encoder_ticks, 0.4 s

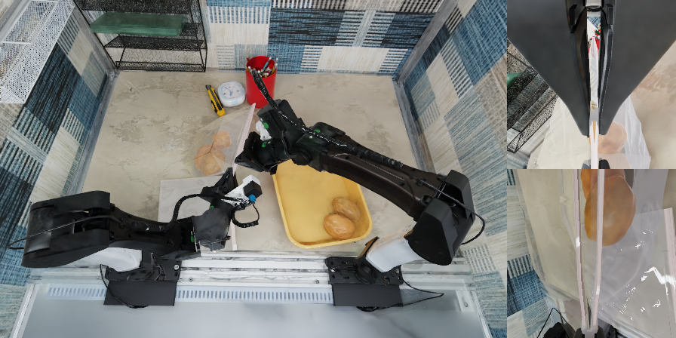R joints 48 89 73 -33 -20 68, 241 45 200, 15 68 -72, -16 -70 -70, 7. L joints -77 80 17 57 -68 41, 215 72 180, 99 -16 -5, -15 -68 -72, 2. Camera -108 20 832, 46 -1 -89, 1 -100 2
2590,3064,2875,1677,1822,2819,7,1175,2954,2242,2696,1277,2516,2

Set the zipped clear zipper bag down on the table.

2568,3089,2900,1662,1808,2806,0,1181,2951,2241,2710,1295,2523,0
